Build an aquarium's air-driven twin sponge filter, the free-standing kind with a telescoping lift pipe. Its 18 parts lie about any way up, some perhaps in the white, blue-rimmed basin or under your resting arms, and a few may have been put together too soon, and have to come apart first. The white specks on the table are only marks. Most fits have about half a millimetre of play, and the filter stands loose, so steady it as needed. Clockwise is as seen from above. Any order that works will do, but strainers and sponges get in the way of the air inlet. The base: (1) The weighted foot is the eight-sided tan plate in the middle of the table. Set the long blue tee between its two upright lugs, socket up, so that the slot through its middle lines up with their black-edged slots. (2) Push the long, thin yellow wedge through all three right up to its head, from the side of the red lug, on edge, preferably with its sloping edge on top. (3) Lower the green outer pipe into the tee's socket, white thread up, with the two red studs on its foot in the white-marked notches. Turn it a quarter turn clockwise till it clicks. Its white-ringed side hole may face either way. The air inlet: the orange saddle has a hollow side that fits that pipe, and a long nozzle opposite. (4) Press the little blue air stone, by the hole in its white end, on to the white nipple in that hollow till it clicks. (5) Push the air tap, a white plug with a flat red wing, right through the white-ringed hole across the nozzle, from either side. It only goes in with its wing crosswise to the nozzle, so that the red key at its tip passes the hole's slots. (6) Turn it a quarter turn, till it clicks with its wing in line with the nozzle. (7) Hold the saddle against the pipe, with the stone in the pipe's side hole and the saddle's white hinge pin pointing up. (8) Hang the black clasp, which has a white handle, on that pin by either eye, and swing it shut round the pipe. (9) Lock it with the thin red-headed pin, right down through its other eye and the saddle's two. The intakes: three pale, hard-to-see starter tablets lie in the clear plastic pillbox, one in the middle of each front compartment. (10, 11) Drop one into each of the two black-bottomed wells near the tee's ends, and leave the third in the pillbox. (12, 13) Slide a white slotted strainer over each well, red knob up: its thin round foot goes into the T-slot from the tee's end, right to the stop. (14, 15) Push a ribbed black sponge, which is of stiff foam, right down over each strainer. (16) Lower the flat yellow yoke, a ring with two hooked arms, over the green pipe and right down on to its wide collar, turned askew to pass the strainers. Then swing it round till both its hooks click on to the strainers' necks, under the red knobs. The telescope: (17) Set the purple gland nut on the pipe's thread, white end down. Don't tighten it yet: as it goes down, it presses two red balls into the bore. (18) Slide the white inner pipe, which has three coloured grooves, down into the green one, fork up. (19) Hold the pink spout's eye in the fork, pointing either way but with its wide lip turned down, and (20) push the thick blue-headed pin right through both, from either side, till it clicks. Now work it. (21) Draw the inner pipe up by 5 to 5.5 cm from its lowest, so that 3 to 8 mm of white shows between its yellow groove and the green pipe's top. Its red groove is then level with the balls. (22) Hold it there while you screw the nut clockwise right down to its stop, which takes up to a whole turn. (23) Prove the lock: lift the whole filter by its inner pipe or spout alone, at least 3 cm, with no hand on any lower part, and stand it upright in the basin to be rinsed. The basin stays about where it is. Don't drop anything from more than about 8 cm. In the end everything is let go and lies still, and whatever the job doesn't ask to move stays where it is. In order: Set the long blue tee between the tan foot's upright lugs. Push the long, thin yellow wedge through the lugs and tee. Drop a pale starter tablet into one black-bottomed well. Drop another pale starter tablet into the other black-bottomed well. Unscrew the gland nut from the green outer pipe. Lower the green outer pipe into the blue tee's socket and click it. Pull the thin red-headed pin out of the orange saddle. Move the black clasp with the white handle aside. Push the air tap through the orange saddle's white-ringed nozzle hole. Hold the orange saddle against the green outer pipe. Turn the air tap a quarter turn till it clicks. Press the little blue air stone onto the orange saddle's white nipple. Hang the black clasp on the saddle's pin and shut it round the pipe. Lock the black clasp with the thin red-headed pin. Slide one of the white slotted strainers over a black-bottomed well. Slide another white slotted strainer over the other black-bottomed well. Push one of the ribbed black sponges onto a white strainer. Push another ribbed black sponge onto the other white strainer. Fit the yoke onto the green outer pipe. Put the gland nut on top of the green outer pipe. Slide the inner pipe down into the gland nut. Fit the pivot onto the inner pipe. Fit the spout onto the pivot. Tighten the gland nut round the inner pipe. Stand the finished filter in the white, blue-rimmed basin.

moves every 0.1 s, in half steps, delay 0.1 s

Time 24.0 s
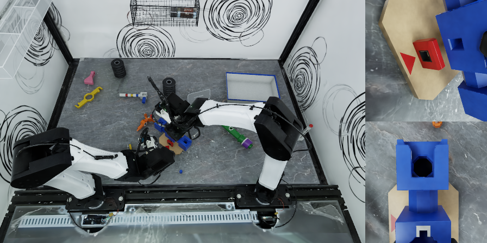C558 R494695361469592526564500577040 L493704340541570559568434531034

R507536493
R507534493
R507534493
R510534492
R510534492
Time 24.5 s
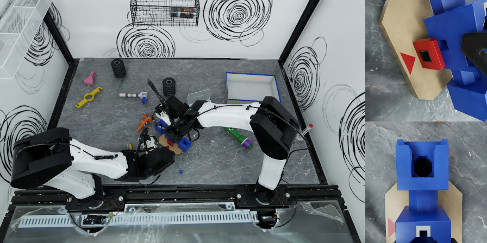C558 R494699361469591526564500577040 L493704340541570559568434531034

R510530492
R510524492
R510520492
R510518492
R511518491
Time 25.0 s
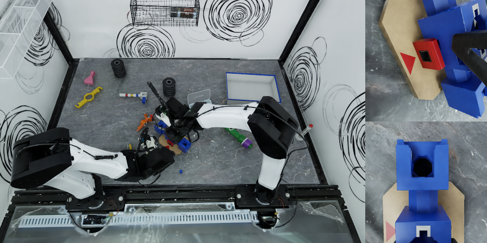C558 R494700362469591526564500577040 L493704340541570559568434531034

R511518491
R510516492
R505510494
R501504499
hold
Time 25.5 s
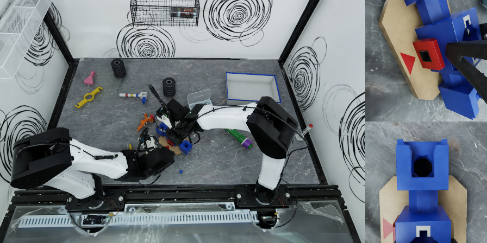C558 R495702361470592525563500577040 L493704340541570559568434531034

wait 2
L471504506496502510500
R500498500 L441508509493502520500
L438508509493504520500
R500498500501506499490 L424510507490504526500
R500498500501510499490 L411516503486508533500
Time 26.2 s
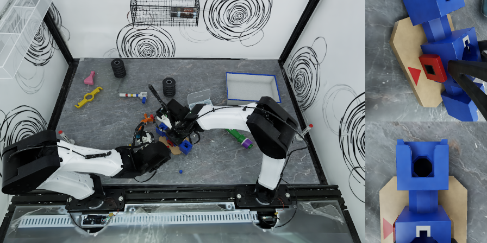C558 R495702361470592525564500577040 L487702342538573558571438532034

R503498500501514499490 L396514506485508538500
R503498500500512500490 L419514497488508532500
R501498501500518500490 L423512493486512533500
R503498503500524500490 L419506494483512533500
R503498503500528500490 L414496503485510532500
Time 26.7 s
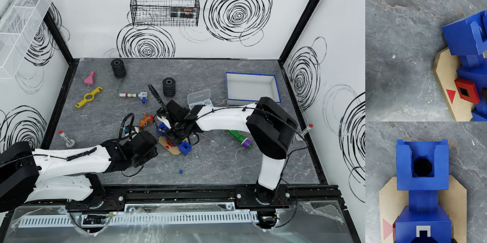C558 R495702360472592527569500573040 L470703345524582552581453535034

R504498504501532499490 L412488502482512532500
R506498505500534497490 L412492493476516535500
R506498505500532497490 L424496489478516531500
R507498507500534497490 L422498479473518530500
R507498507500538497490 L418498475468520530500
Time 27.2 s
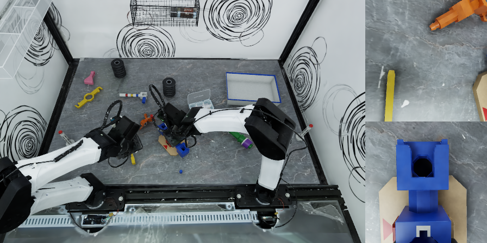C558 R494702360475592532579500561040 L454700347511589544589471536034

R507498507498532496490 L434498478471516523500
R509498505497536497490 L435498474469518520500
R510498507497540497490 L429504466463520518500
R512498505498542496490 L424508453457518512500
R512498505498542496490 L435510447456520507500
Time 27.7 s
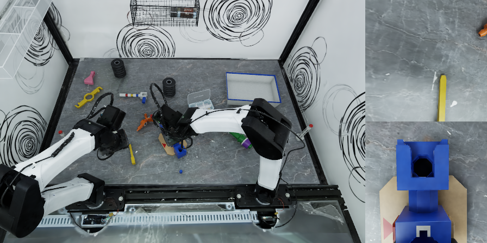C558 R494702360481592535589501545040 L438698345500596527592489537034

R513498504498536496490 L457512443462522501500
R514498502500532494490 L478514443470520497500
R516498503500526494490 L496512448477518496500
R516498503500522494490 L502512453481512494500
R514498505500520494490 L500514455484508494500
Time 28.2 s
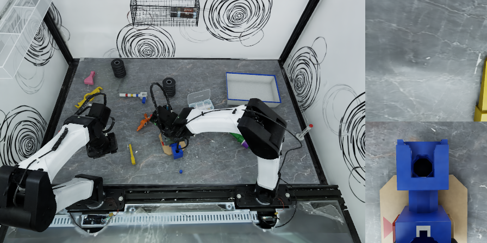C558 R494702360486592537595502531040 L433700338501599512595495529034

R513498504501518493490 L499514456486504495500
R513498504501516493490 L499514459486502495500
R514498502501514493490 L499514462486502495500
R514498502500512494490 L499514462487500496500
R513498501500512494490 L499514462487500496500
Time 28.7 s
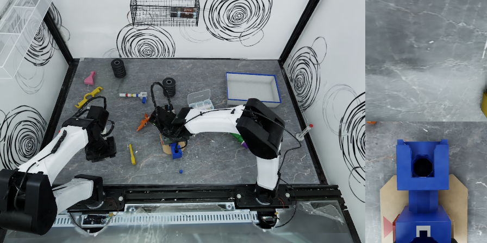C558 R494702360488592538597502525040 L433701334503600507596495527034

R511498502501512493490 L498512469490500496500
R511498502501512493490 L499510475490500496500
R511498502500510494490 L500508479491500498500
R511498502501506496490 L502508480491500498500
R509498502 L500508482491498498500
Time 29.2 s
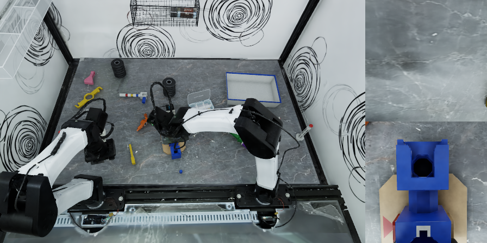C558 R495702360492592538598501519040 L432702332504600506596494527034

R509498502 L500508482491498498500
R509498502 L499506483493498499500
R507498504 L501506487
R506498503 L501502493
R504498504
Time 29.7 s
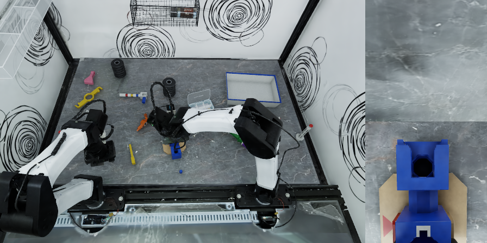C558 R496702360493592538598500519040 L432703330505600503596495527034

R503498503
R503498503
R502498504
hold
hold
hold
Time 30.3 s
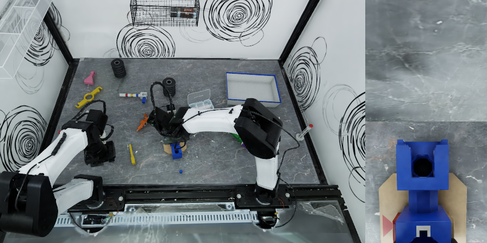C558 R496702360494592539598499519040 L432703330505600502596495528034

hold
R499498504
R499498510
R499498507
R497498506
R497498506
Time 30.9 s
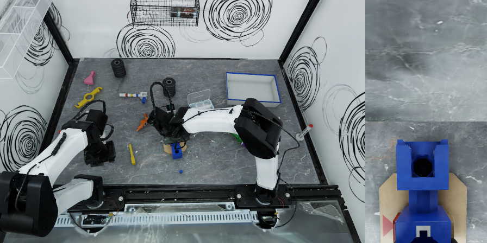C558 R496702360494592539598498519040 L432703330505600502596495528034

R497498506
R497498506
R497498506
R496498504
R496498502
hold
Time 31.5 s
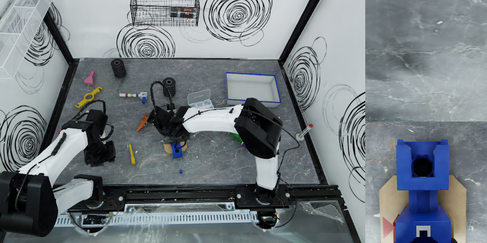C558 R496702361494592539598498519040 L432703330505600502596495528034

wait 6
R496504496
R495504493
R496504496
hold
hold
hold
hold
hold
R499502499499502501515
R499502499499500501515
R499502499499500501512
R504504496
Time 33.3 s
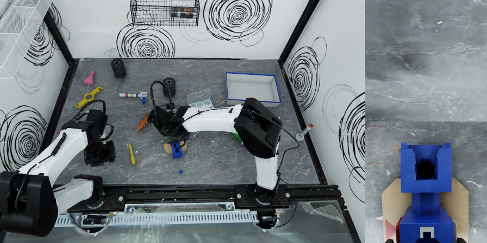C558 R495702362493592540598500519054 L432702330505600503596495528034

R505504494
R505504494
R513492485497500495500
R520478478495500490500
R521454468497500492500 L516498525502500504500
R515428465 L531498546506500508500
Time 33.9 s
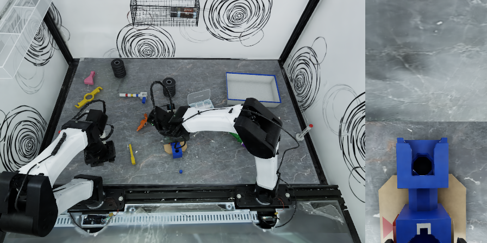C558 R497702360495592538598497518054 L433702330505600503596495528034

R530416473500502500493 L550492561509500514500
R546414485502504504493 L557490565511494518500
R560428492500506503500 L556486561514490520500
R578444494499506501494 L556484545518484519500
R593460495497508497494 L555486528521484519500
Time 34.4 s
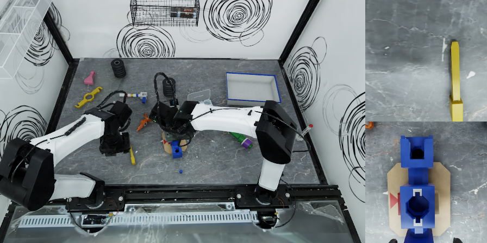C558 R501687357492592539599501517045 L446700341497600507597502522034

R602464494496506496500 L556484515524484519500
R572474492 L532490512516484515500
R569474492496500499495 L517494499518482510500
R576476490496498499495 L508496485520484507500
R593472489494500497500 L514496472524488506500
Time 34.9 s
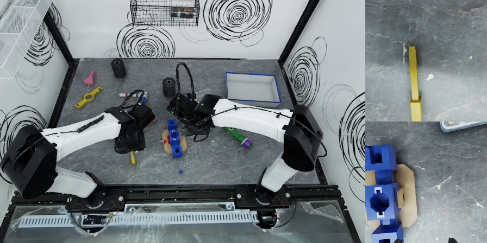C558 R515681358495592540599501512038 L457697342491598517596504526034

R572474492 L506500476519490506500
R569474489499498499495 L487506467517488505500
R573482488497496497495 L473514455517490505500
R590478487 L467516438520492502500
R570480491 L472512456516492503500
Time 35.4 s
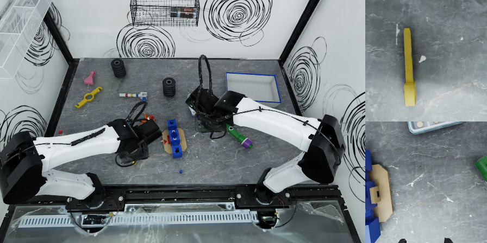C558 R528675358495591541600502508033 L459697334492596527596500526034

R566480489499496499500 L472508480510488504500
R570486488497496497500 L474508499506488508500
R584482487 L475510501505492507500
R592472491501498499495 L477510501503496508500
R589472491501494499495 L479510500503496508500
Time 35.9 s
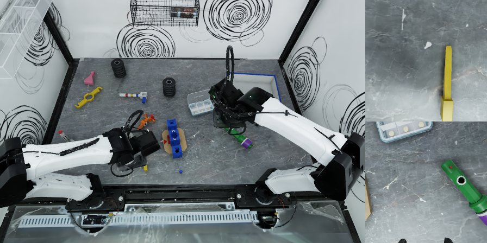C558 R543669360495590543600503504032 L458697330493595531596498529034

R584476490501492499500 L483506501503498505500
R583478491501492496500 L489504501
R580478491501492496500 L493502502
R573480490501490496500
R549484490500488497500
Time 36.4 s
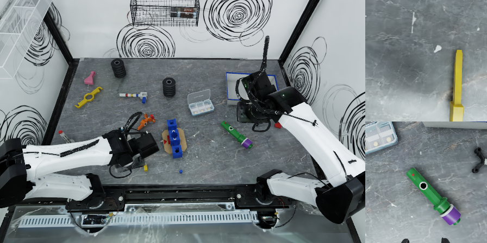C558 R563662362499588548600502498028 L456698330490594532595500530034

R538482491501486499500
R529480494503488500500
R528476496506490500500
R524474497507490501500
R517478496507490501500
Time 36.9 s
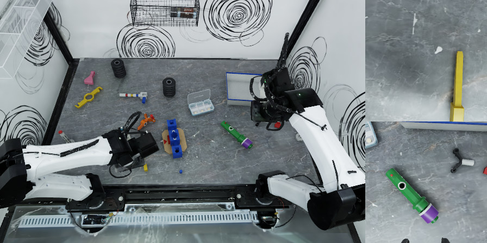C558 R572660361501588547600500499028 L456698330490594532595500531034

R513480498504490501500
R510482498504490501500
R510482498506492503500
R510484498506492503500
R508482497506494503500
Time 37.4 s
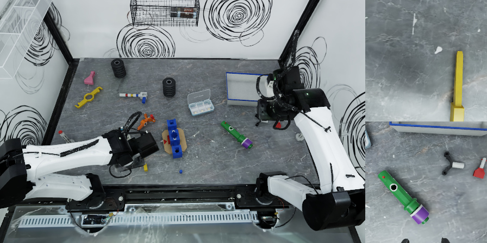C558 R577658362502587549600498499028 L456698330490594532595500530034

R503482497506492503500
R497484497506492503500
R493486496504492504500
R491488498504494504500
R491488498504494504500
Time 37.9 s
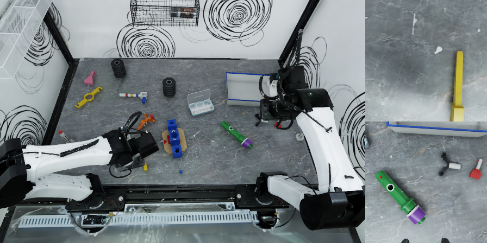C558 R578657362502587549600498500028 L456698330490594532595500530034

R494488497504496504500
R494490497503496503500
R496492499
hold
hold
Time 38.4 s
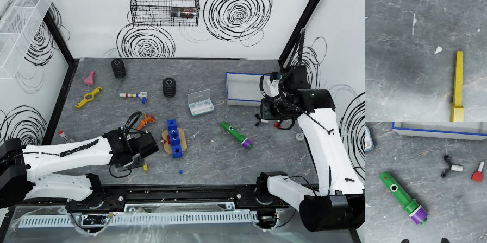C558 R577656362499586550600500502028 L456698330490594532595500530034

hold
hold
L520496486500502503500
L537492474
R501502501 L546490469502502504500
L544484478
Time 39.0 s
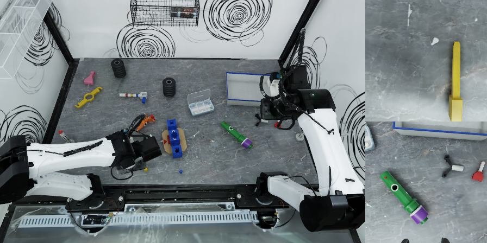C558 R577656361499586550600500502028 L460699327490594531597502526034

L529486489506494500500
L522492493506494503500
L518496495506496503500
L520498496507498504500
L520498499507498501500
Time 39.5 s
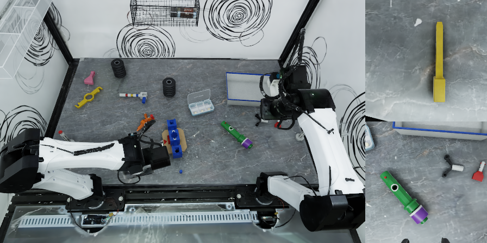C558 R577656362499587550600500502028 L464699323489594532596502526034

L521498500507498501500
L526498501507498501500
L526496501508500500500
L521494503507498498500
L516492506507498498500
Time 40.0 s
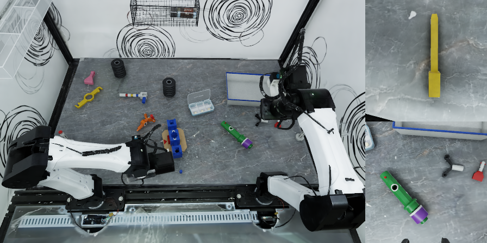C558 R577656362499587550600500502028 L467700322488594533597503526034

L513492506506498500500
L513492506
L512494505
L510494507
L507494504
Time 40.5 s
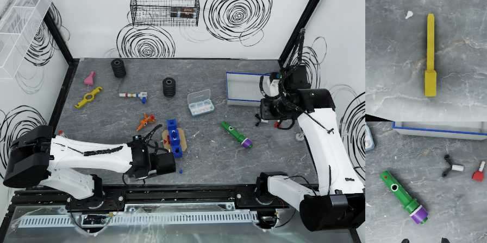C558 R577656362499587550600500502028 L468699322488593534596503527034

L504496504
hold
hold
hold
hold
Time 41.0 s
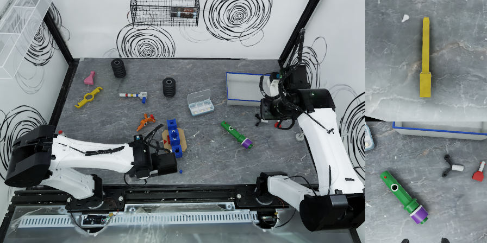C558 R577656362499587550600500502028 L468699323488593535596502527034

L495522509499500499500
L492540515
L490550518496502499500
L489550515
L498542514497504497500
L502538510496506496500
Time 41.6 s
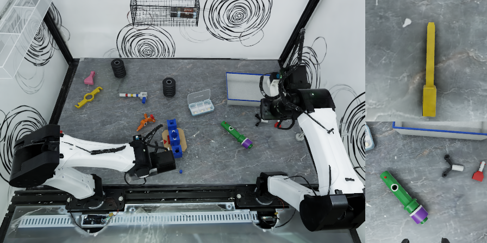C558 R577656362499587550600500502028 L467705326488593535596502528034

L502534507496504496500
L499528504494504497500
L499526501496504499500
L497528500496504499500
L496530499496504499500
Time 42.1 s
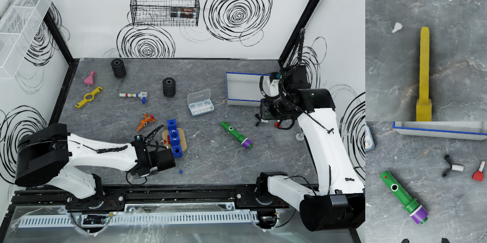C558 R577656362499587550600500502028 L467709328489593535596501527034

L494528500
L496522499
L497516497
L496512496
L491512495494502500500
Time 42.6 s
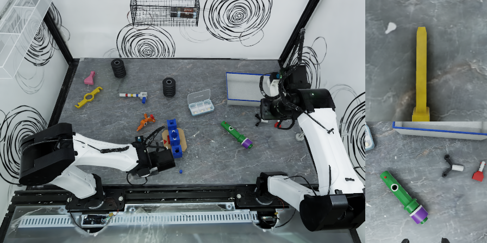C558 R577656362499587550600500502028 L468711329490593536597500526034

L491512495494500500500
L493510493
L498506496
L500502497
hold
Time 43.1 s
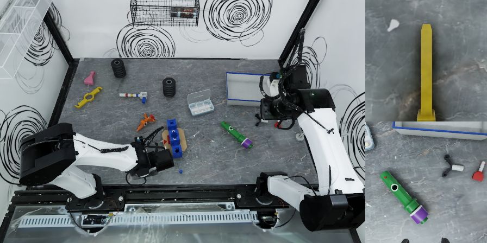C558 R577656362499587550600500502028 L467713328490594534597501526034

hold
L500500500500500500466
L500500500500500500466
L500500500500500500487
L499500499499500501489
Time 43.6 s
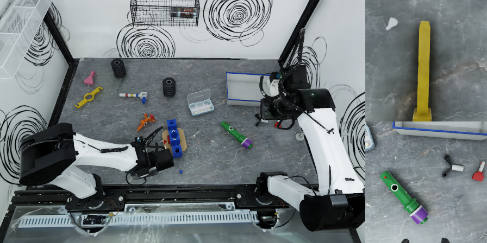C558 R577656362499587550600500502028 L467713328490594533597501526012

L499500499499500501489
L499500499499500501489
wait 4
R500500494504492493500 L490482496499500504490
R499500486506486484500 L483464492498500509490
R497500479510476477500 L484446499495504506490
R496500475512468468500 L493430507496508499490
R496500475514464464500 L488438522490520496490
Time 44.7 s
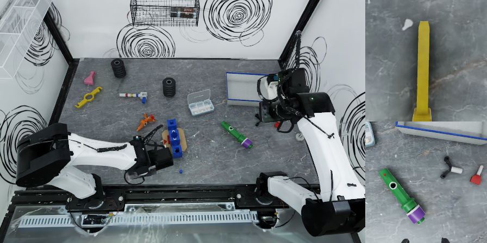C558 R576656360500585553599494510028 L464709328487594531597505525012

R497502479515464462500 L478452531483534498490
R498502482515464462500 L472466534480546501490
R498502485515464462500 L476472532480556501490
R495502488516464461500 L489474530481564497490
R494502489516466461500 L492474533484566494490
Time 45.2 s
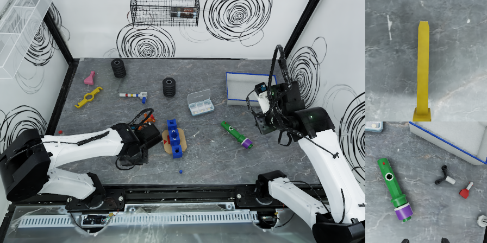C558 R573656355502579561588470536028 L457702334491598520599508507012

R494502489518466459500 L498476533487568491490
R495500490519468461500 L499476534489568488490
R495500490522470461500 L502478534493568483490
R494502492522470461500 L503480535496568483490
R494502492522472461500 L505482534499568483490
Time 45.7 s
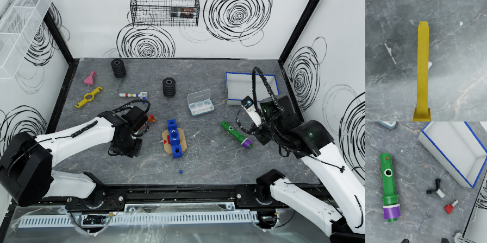C558 R568657352501571570567447552028 L452700340500599510596502474012

R497500495523474462500 L506484535500568482490
R494498495526474462500 L508486536505568480490
R494498495528476463500 L506486538506566478490
R491498495529476464500 L509486538510566477490
R493498496529478464500 L511486542514566475490
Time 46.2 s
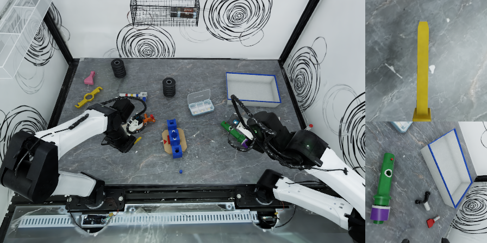C558 R562659349497562579539428558028 L449700344511599503582493443012

R491498498532478464500 L512488540517564475490
R489498498532478464500 L512488543521564473490
R486498498534478466500 L515488546526562475490
R483496498534478468500 L515488549530562473490
R479496497535480470500 L517488550533560473490
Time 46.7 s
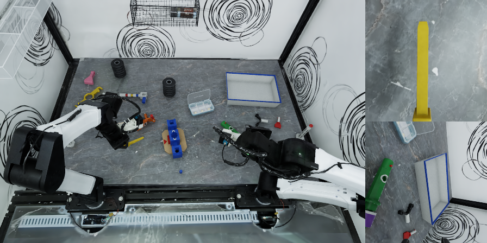C558 R556661346491550586509414551028 L447700348524597501557487419012

R473496497537480471500 L517490553534560474490
R469498496538480472500 L517494556538558478490
R464500498538480472500 L516496560543558479490
R457500497540482477500 L533510559537544482490
R449498494539482481500 L551524551529534486490
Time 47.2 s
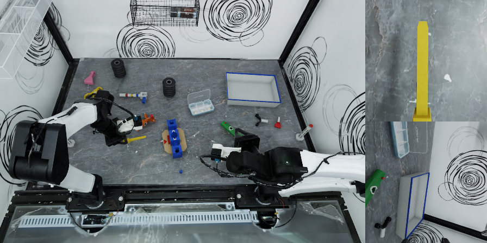C558 R548664344481536591485407533028 L447702354534594506529496404012

R446496494536484484500 L574532526519520488490
R449494494533486487500 L588532501512512489490
R452492497532488491500 L590526489509504490490
R443498495531488490500 L582514498508498491490
R436502494529488489500 L570506509507492493490
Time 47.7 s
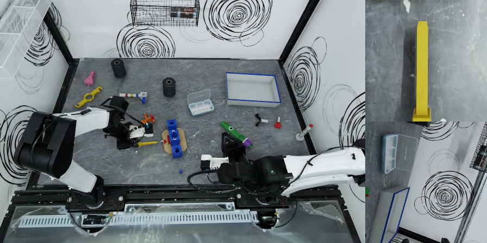C558 R537667342472523593470406514028 L460710352537593504517498401012

R423508493524492492500 L548500519507492493490
R418510496518496498500 L528496520508492494490
R428504497513500506500 L515494519508492494490
R429508501509502508500 L514492518508494494490
R432510504506502508500 L512494516507496495490
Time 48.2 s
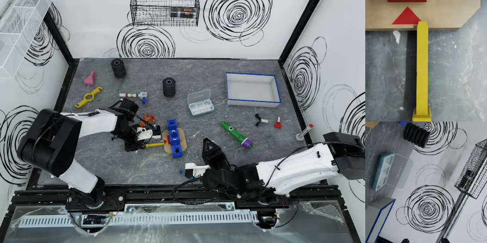C558 R522675341469518593456410503028 L465710352538592505519498402012

R424516507505504507500 L512494514507498495490
R441502506503504511500 L509494511507498495490
R438502509502502513500 L506496508
R434506511502502510500 L504496504
R426518514 L504496501
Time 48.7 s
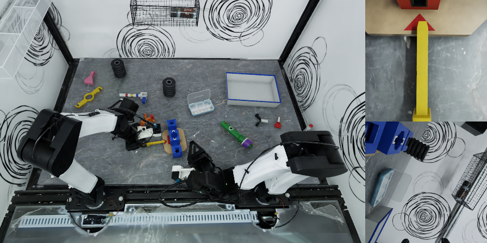C558 R512680341470517594454411501028 L466710354539592508521500402012

R437514511 L503496500
R447508511500500508500 L501496499
R455504511502500507500 L501496499
R457506512
R464506510
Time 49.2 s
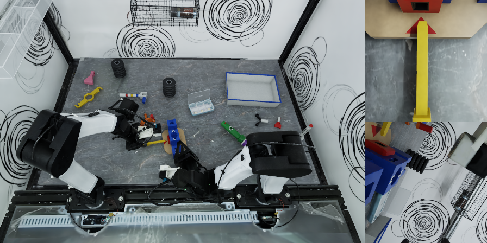C558 R501685344470517594453412501028 L466710354540591509521501402012

R471504509
R475502507
R478504507500502503500
R479504508
R479506508
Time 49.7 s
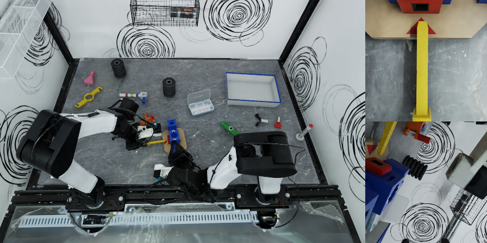C558 R496687345470516594454411501028 L466710354540591510521501402012

R482506508
R488504505
R493502505
R495500503
R496500502
